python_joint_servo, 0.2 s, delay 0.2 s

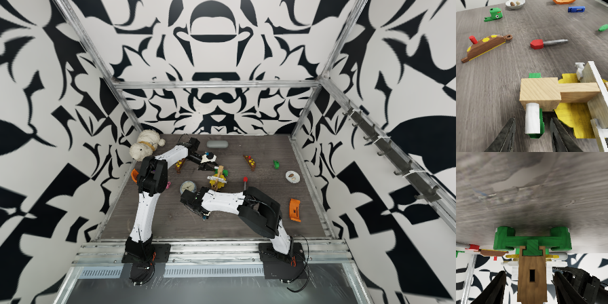R joints 66 117 80 -45 46 -101, 271 15 61, 69 -19 -70, 26 96 -1, 52. L joints -18 141 112 -49 59 84, 426 16 58, -19 -84 -51, -96 26 -7, 36. Camera -54 -57 801, 63 -1 -78, -1 -100 1
right.servo_j([1.151, 2.046, 1.404, -0.791, 0.796, -1.771])
right.gripper.move(0.052)
left.servo_j([-0.310, 2.461, 1.952, -0.864, 1.032, 1.467])
left.gripper.move(0.036)

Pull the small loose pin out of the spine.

right.servo_j([1.149, 2.046, 1.404, -0.786, 0.792, -1.772])
right.gripper.move(0.000)
left.servo_j([-0.310, 2.461, 1.956, -0.861, 1.032, 1.467])
left.gripper.move(0.000)
